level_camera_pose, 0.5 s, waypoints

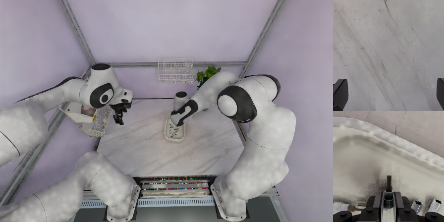R 90 856 566, 0 100 0, 33 0 -95, 11. L -254 592 438, 0 100 -1, 0 -1 -100, 85. Camera 893, 0 77 63, 100 0 0
R522714391500600500533500405011 L436648360500600499500499400085

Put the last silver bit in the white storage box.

R522696390500600500533500405028
